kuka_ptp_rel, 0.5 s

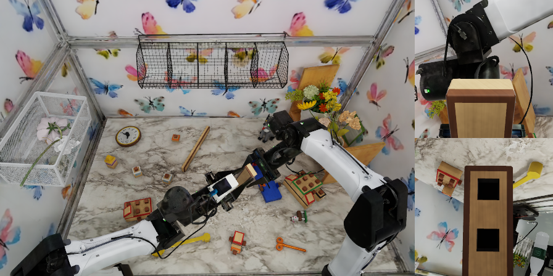R joints 19 101 94 -74 -49 75, 273 -56 220, -21 74 -64, -79 -51 -33, 49. L joints -56 70 35 48 5 17, 212 -36 334, 47 -85 22, -79 -52 -33, 31. Camera -120 62 867, 65 0 -76, -1 -100 0

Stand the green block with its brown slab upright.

R: PTP_REL {A1 -6.06, A2 2.33, A3 7.68, A4 -11.65, A5 -0.18, A6 -9.32}
R: GRIP(48.7)
L: PTP_REL {A1 -0.24, A2 -0.51, A3 0.14, A4 -1.57, A5 -0.05, A6 -0.26}
L: GRIP(15.7)
